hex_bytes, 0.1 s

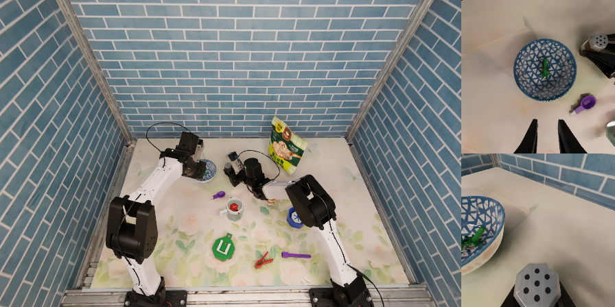R -3 886 631, -65 40 65, 71 1 70, 30. L -128 774 539, 11 89 44, 97 0 -25, 23. Camera 916, 1 77 63, 100 -1 0

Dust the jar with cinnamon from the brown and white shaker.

82A7F17CB814798829B9D800800800800800800BD9
